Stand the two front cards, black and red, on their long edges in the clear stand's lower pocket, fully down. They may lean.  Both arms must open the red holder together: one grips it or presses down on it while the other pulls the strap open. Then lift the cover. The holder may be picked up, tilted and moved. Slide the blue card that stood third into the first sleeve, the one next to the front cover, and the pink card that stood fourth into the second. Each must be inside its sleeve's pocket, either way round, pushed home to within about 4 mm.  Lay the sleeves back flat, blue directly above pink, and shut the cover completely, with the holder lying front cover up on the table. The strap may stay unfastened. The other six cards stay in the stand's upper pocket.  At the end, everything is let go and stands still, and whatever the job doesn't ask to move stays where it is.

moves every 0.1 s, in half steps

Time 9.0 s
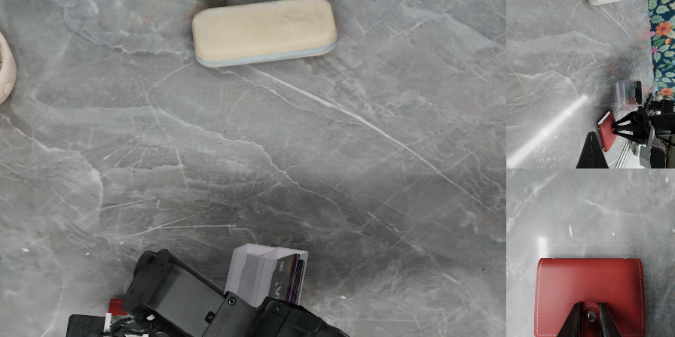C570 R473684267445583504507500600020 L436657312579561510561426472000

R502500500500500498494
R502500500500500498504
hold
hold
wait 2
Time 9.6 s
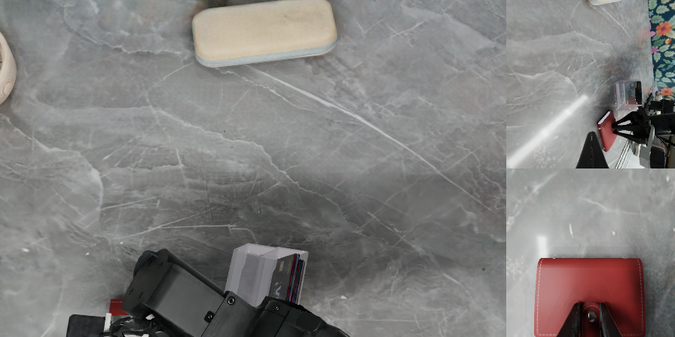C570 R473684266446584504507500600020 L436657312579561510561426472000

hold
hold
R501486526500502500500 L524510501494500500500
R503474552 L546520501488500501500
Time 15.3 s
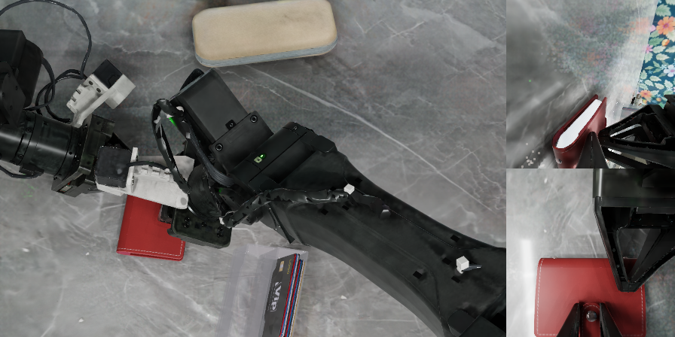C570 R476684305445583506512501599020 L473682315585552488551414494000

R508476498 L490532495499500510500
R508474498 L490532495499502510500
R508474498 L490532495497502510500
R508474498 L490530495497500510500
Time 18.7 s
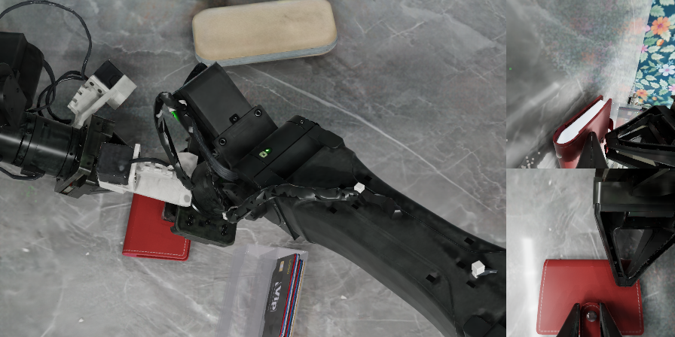C570 R477680305446584505512501599023 L474682315586549488549413494000

R498500502502500500520 L488532495499502516500
R500502502502500500513 L488528495499502514500
R504512496 L488528495499502514500
R506518494496500494500 L488528495499500514500
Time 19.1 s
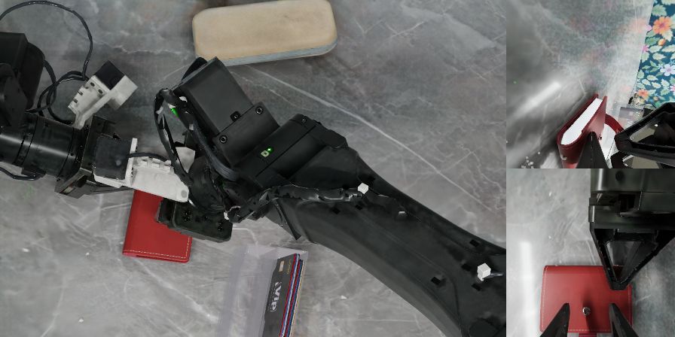C570 R476678306444582507512499599039 L473682315586549488549413494000

R508518492496500494500 L488528495499500514500
R533502490496500498500 L488528495499500514500
R559488487498500504500 L488528495499502514500
R573478488496502508500 L488528495499502514500
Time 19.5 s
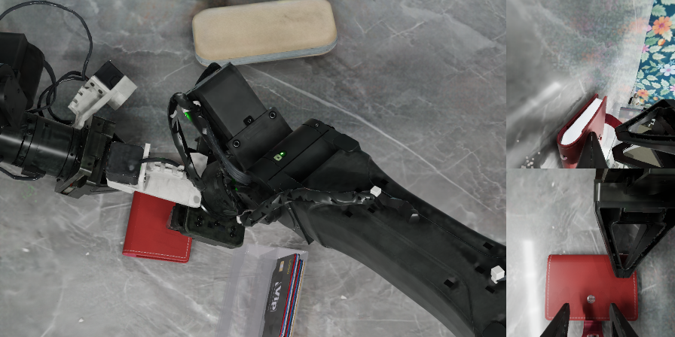C570 R481679304444583506513502599039 L473682315586549488549413494000

R564466500497502512500 L488528495499502514500
R538468506501500512500 L488528495499502514500
R518488497489508511500 L488528495499502514500
R509504490475518511500 L488528495499500514500
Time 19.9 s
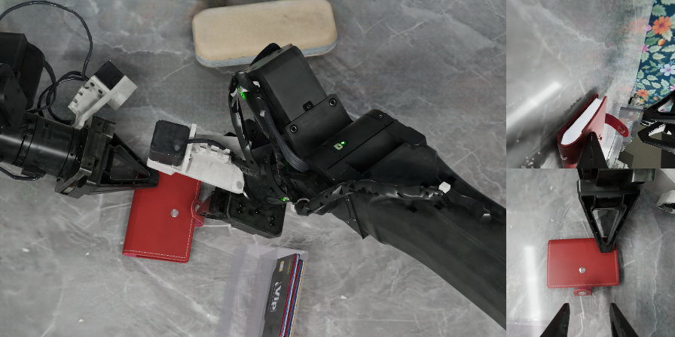C570 R488672306440579508518504598039 L473682315586549488549413494000

R507512490465526512500 L488528495499500514500
R506510494459532514500 L488528495499502514500
R510512499457536514494 L488528495499502514500
R508514498455538513494 L488528495499502514500
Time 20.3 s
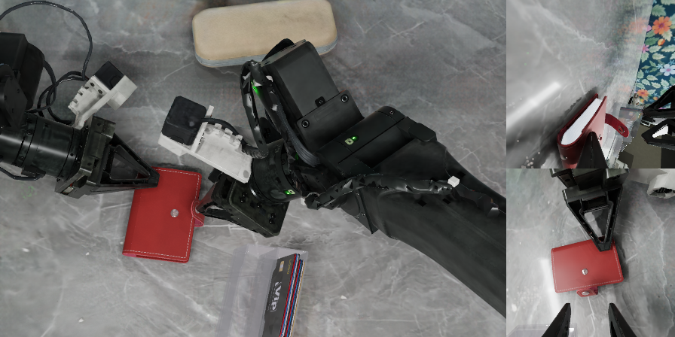C570 R489672306435576505532521592036 L473682315586549488549413494000

R506516496455538513495 L488528495499500514500
R504516496455538513500 L488528495499502514500
R504516498455538513500 L488528495499502514500
R504516500455538513500 L488528495499500514500
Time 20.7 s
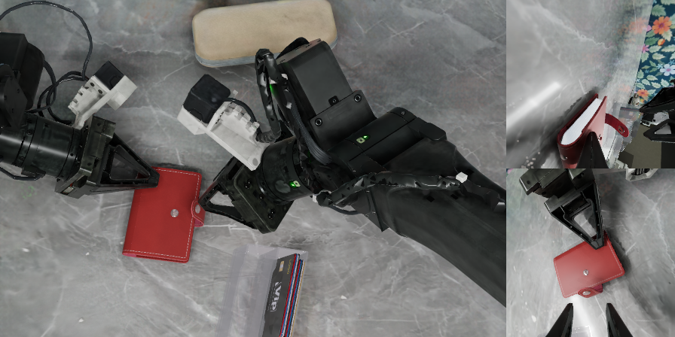C570 R489672306431572503546541579033 L473682315586549488549413494000

R506516500455538513495 L486528495499500514500
R506516500455538515495 L488528495499500514500
R506516500455538515500 L488528495499502514500
R504512502455538515500 L488528495499502514500
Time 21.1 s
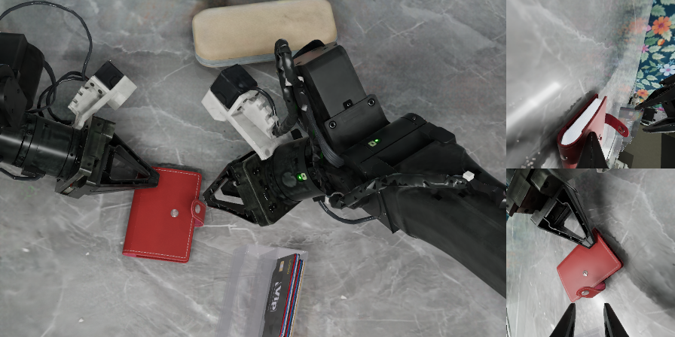C570 R490673307427568502557559558028 L473682315586549488549413494000

R504508504457538516500 L488528495499502514500
R502506506457538516500 L488528495499502514500
R504508504459538516494 L488528495499500514500
R504504506459538516494 L488528495497500514500
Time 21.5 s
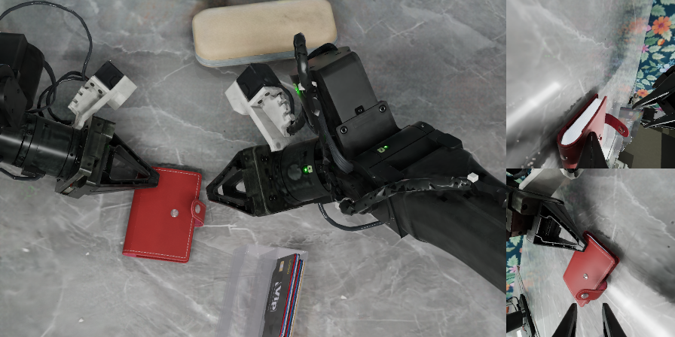C570 R491674308423564503561572533024 L473682315586549488549413494000

R504504506459538516495 L488528495497500514500
R503498510461540516500 L488528495499500514500
R503496510463540516500 L488528495499502514500
R503494510463540516500 L488528495497502514500
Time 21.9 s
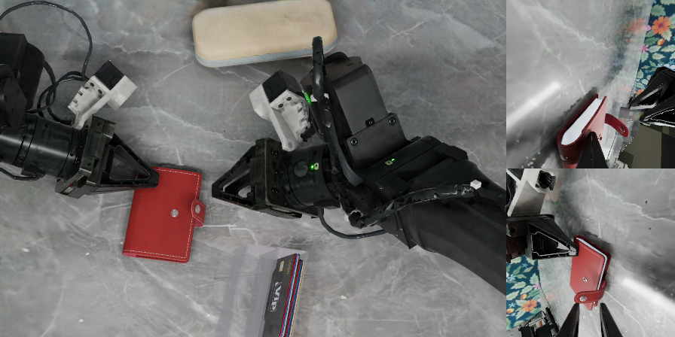C570 R491675308421561505561579508021 L473682315586549488549413494000

R501492510473528513500 L488528495497500514500
R501492510485516509500 L488528495499500514500
R500494506496508506500 L488528495497500514500
R502496504 L488528495497500514500
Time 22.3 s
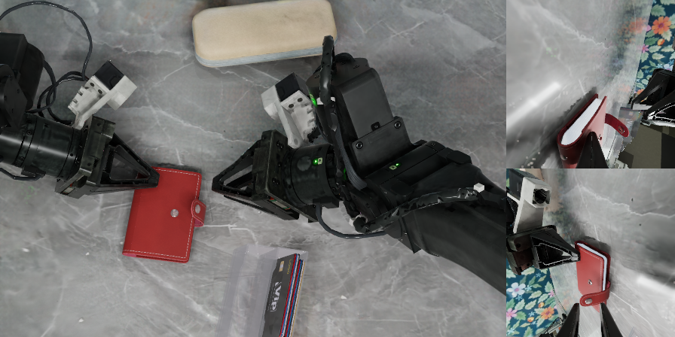C570 R491675309419558508558581492021 L473682315586549488549413494000

L488528495497500514500
L488528495497502514500
L488528495497500514500
L488528495499500514500
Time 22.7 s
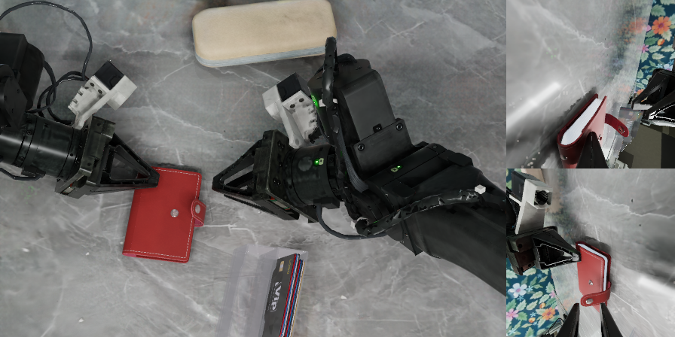C570 R492674310419558509557582492021 L473682315586549488549413494000

L488528495497500514500
L488528495497502514500
L488528495497502514500
L488528495499500514500
L488528495497500514500
R488528507 L488528495497500514500
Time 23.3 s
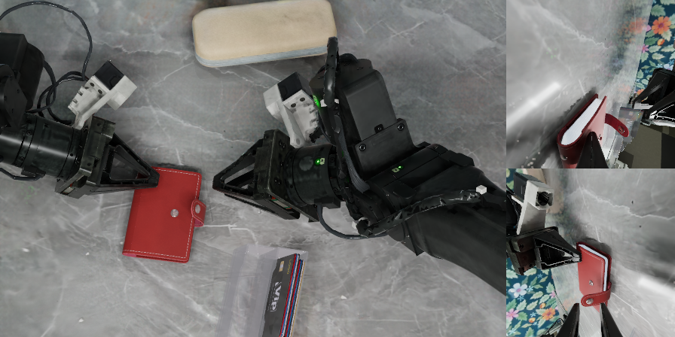C570 R492674310419557509557582492021 L473682315586549488549413494000

R477554517500498500500 L488528495497502514500
R477552517 L488528495497502514500
R475564515 L488528495497500514500
R473556513 L488528495497500514500
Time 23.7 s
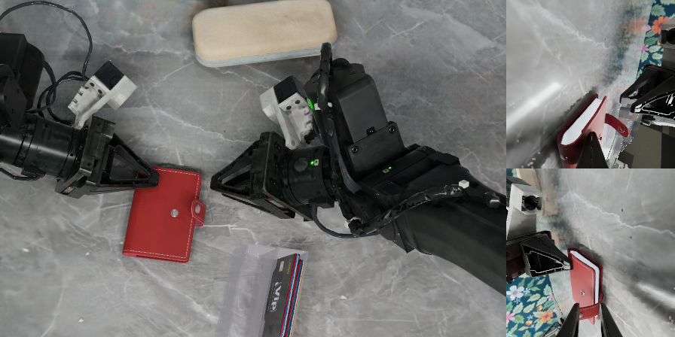C570 R491679312419557509557582492021 L473682315586549488549413494000

R469542514 L488528495497500514500
R465536512 L488528495497500514500
R464530506 L488528495497500514500
R464528506 L488528495497500514500
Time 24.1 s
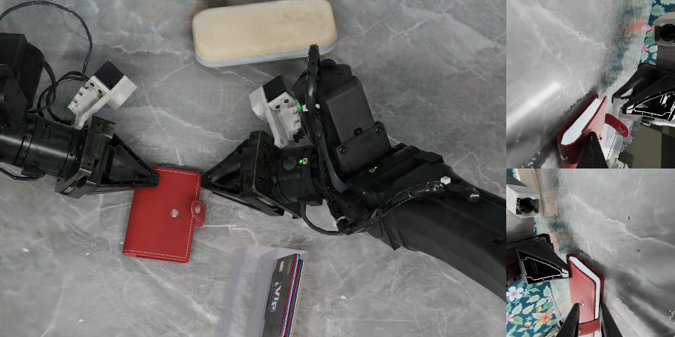C570 R488681313418556509556583493021 L473682315586549488549413494000

R466528506 L488528495497500514500
R467530508 L488528495497500514500
R476532507496502496500 L492516498497500514500
R482532505496502496500 L498504500497500514500
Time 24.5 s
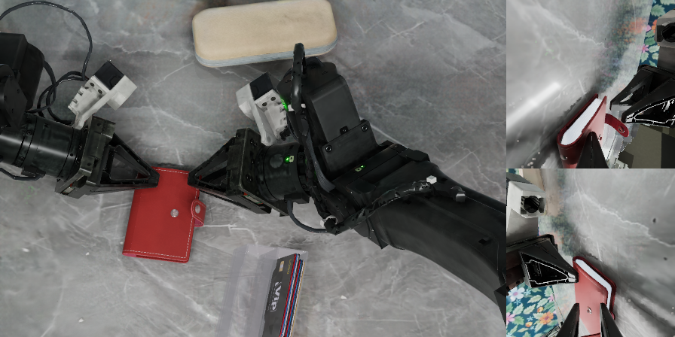C570 R484680313417555509555583494021 L473682315586549488549413494000

R488524505496502494500 L502494502497500514500
R488516505496502494500 L504482504499500514500
R486508505496502494500 L504460504499500514500
R486504501496502494500 L506438506501500510500
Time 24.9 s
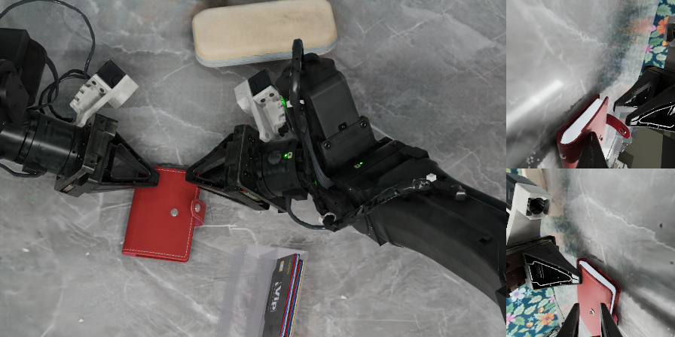C570 R484679314417555509555584495021 L474682315585552488552415495000

R482498499494502494500 L482422505502500506500
R480492499494502494500 L462412506
R480486503496502496500 L458404504
R484490503 L456404501503498490500
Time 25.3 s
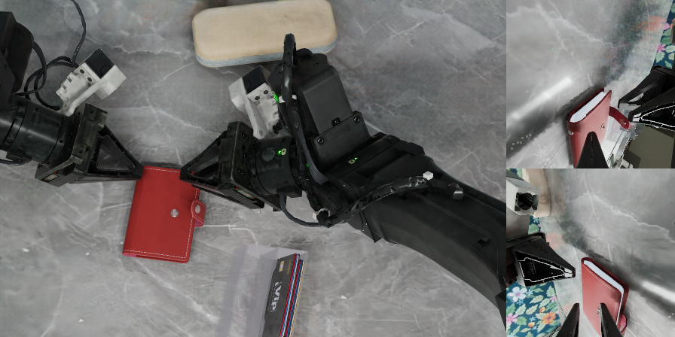C570 R482678314417556508555583493021 L468679317579560487560420494000

R488496501 L464412496501498486500
R490498501 L478418493501500484500
R488496501 L486422491499500484500
R490498503 L492426494501498484500
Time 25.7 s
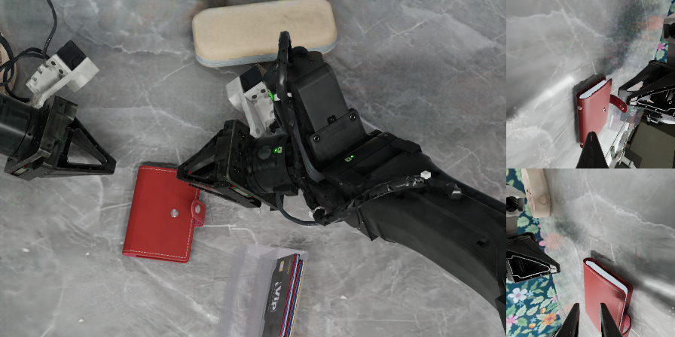C570 R481677314418556508556583493021 L462675316578561487561421493000

R494502502 L494428496499498484500
R500506502 L494430498501496484500
R502508500 L494428500501496482500
R502506500 L494430500501496482500
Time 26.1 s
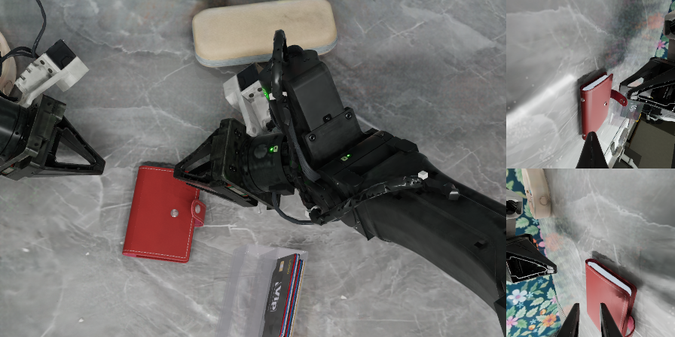C570 R481677314418557509557582492021 L459674316578561486561421493000

R500504500 L498430500501496482500
R500504500 L504432500501496484500
R500504500 L510436499501496484500
R500504500 L512436501501496484500
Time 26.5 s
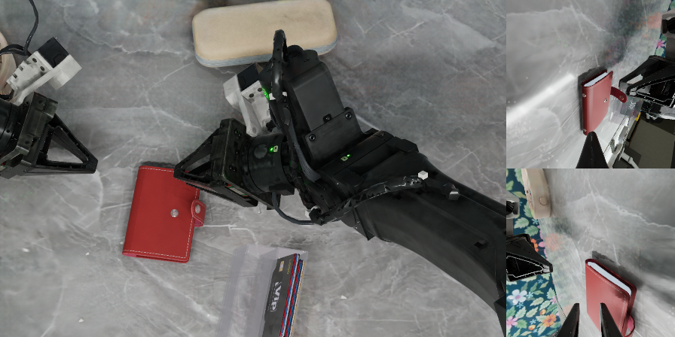C570 R481677314418557509557582492021 L458674316578561485561421493000

L512438501503494482500
L512438501503494482500
L514440501503494484500
L514444503503494484500
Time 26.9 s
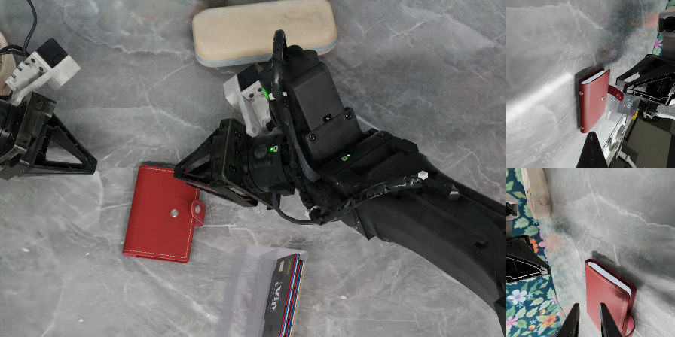C570 R481677314418557509557582492021 L458672315579559485559420495000

L512448505505496486500
L510454507507496488500
L506468506506498492500
L502484504
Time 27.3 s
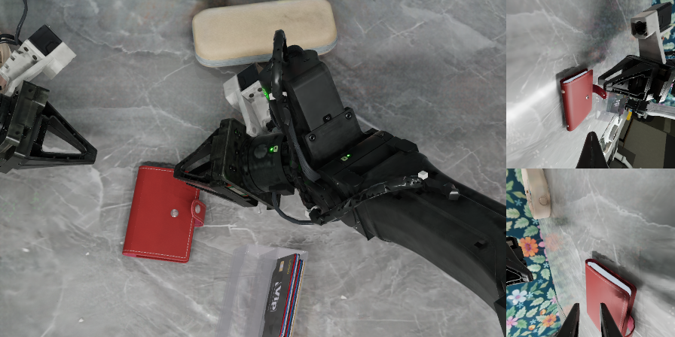C570 R481677314418557509557582492021 L459666316583555487555417494000

hold
L500508500
L500510500
L500510500
L500510500
L500510500
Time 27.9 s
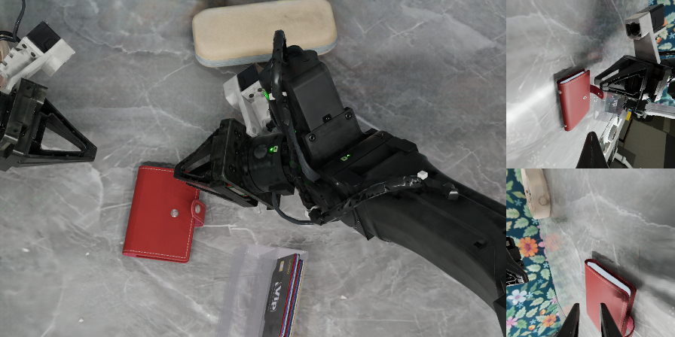C570 R481677314418557509557582492021 L459665316583555488554416494000

L500510500
L500508500
L500508500
L500508500
R514504497 L500508500
R526508495 L500508500
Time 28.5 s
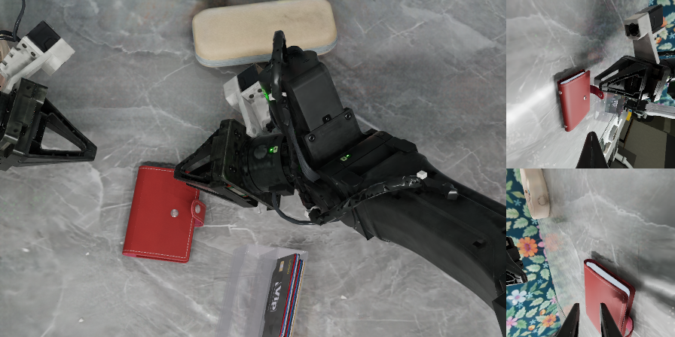C570 R481678314418557508557582492021 L459665316583555488554416494000

R535512492500502500500 L498508498
R535512488 L500508498
R529508492 L500508498
R516498497 L500508498
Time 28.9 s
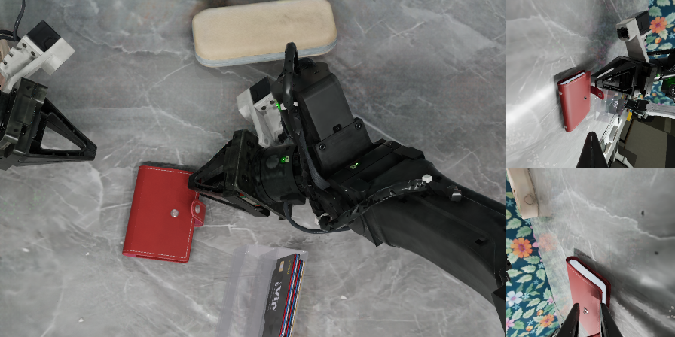C570 R484682312419559508558581489021 L459665317583555488554416493000

R508498496506498504500 L500506498
R508502496506498502500 L500506498
R504506496 L500506498
R500510496 L498506498
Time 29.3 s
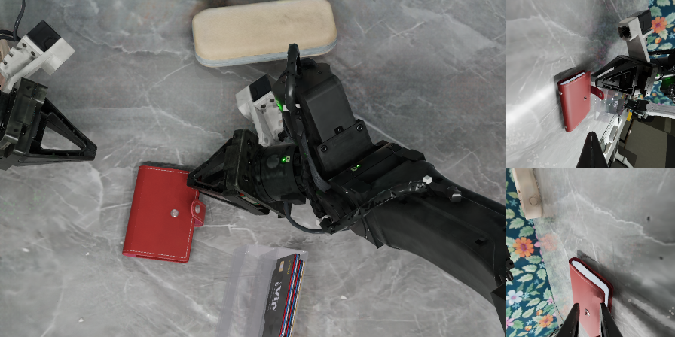C570 R484681313419557509557582492021 L459665317583555488554416493000

R502512494 L500506498
R504514494 L500506498
R506512494
R508512494
